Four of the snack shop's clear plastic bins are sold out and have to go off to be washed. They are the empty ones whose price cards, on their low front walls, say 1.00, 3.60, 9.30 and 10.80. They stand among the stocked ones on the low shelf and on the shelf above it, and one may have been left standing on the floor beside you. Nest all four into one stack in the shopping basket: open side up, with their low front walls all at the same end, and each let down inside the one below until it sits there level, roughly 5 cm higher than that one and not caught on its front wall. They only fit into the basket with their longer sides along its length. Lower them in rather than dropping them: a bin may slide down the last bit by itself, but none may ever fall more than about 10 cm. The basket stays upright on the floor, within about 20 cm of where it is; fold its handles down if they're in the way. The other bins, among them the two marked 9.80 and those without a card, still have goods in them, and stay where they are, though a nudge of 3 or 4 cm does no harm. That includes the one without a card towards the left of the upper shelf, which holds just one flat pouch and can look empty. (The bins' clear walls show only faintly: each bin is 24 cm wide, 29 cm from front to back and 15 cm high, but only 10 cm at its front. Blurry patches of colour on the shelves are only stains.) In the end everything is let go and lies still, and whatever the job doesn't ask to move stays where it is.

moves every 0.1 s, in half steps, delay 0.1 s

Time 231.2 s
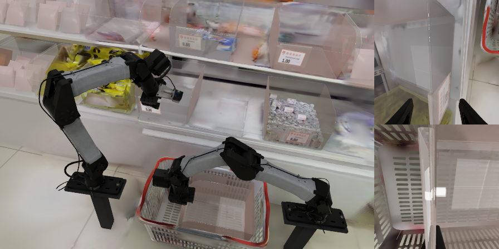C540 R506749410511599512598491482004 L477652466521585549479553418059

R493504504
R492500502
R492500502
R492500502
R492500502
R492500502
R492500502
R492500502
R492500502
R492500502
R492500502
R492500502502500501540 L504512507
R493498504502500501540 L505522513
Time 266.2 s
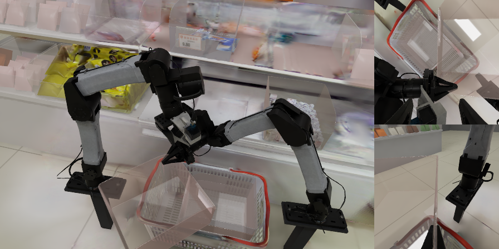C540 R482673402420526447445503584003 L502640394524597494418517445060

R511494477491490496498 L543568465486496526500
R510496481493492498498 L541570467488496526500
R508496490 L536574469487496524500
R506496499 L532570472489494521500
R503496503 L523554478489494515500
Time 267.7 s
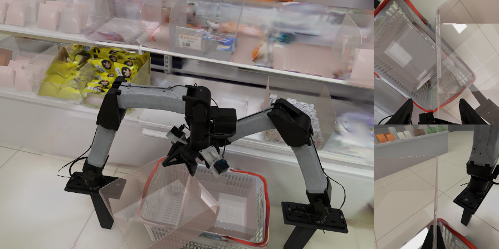C540 R483672398423525441441508580003 L515664387507599486418497443060

L492530494498498509500
L492520494498498507500
L492516494498498507500
L491516496498498507500
L489516497498498509500
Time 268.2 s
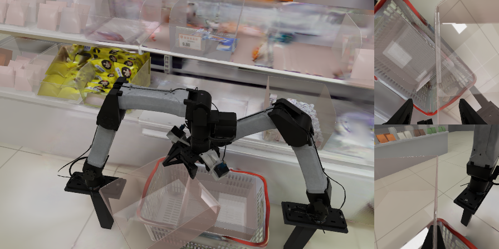C540 R483672398423525441441508580003 L515666386507599486418497443060

L489514497498498509500
L491512496498498507500
L491510498498498507500
L493508498498500507500
L496504499
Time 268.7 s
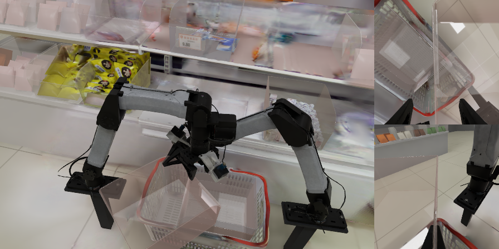C540 R483672398423525441441508580003 L514667386504599485419495442060

hold
hold
L500496502
L502496501
L502496501
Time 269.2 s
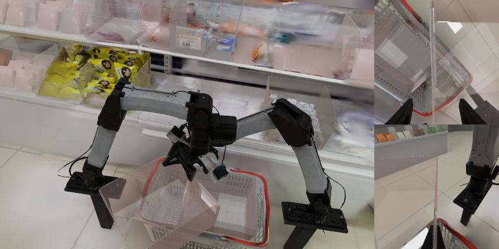C540 R483672399423525441441508581003 L513668385502599485419493442060

L504496501
L504496499
L504498499
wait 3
L504512499501500498500
L505524497501498496500
L509546496500498492500
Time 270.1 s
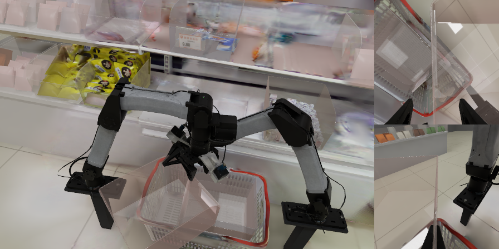C540 R483672399423525441441508581003 L514669385503599484419493442060

L511560493501498489500
L513538495501498487500
L518524491500498484500
L521516493500496484500
L513522495501496487500
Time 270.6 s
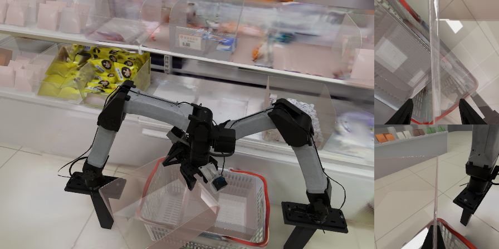C540 R483672399423525441441508581003 L515681384503599484419493442060

L509512496501496489500
L510508498501498489465
L508508498502498491465
L506510499501498494481
L504510499501498494500
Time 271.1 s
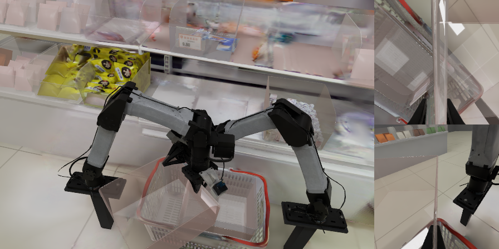C540 R483672399423525441441508581003 L516684383505599484418495442025

L502514500501496496500
L500514498
L500510498501496496475
L501508498501498496475
L500506500501498498490
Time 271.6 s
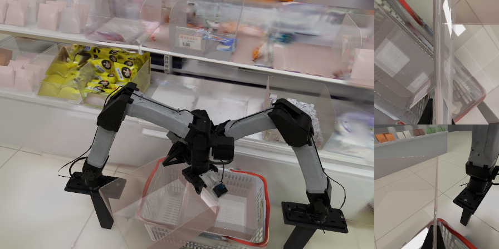C540 R483672399423525442441507581003 L516687383505599484419495442003

L502504500
L502504500
L502504500
hold
L500504502
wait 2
R498496500
